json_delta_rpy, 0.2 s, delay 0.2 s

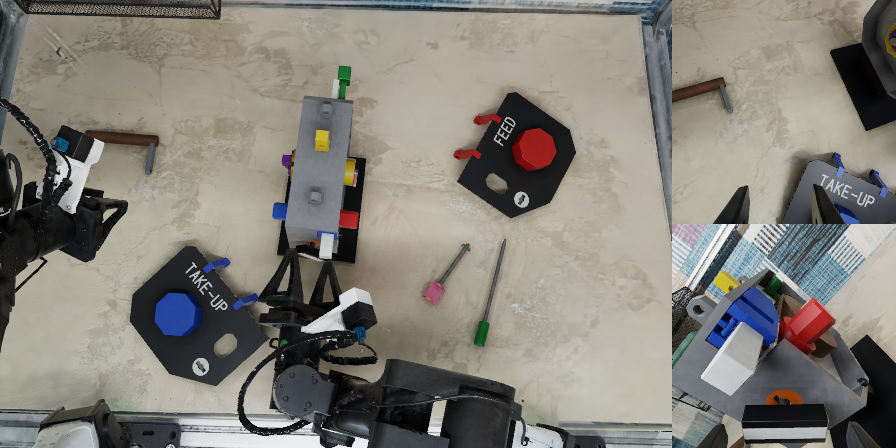R 244 24 142, 100 -8 1, -5 -67 -74, 69. L 301 286 212, 56 -35 -75, -41 -90 12, 33. Camera 33 -11 1002, 30 0 -95, 3 -100 1

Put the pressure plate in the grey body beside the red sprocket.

{"right": {"position": {"x": 3.7, "y": -0.2, "z": -0.4}, "grip": 0.74}}
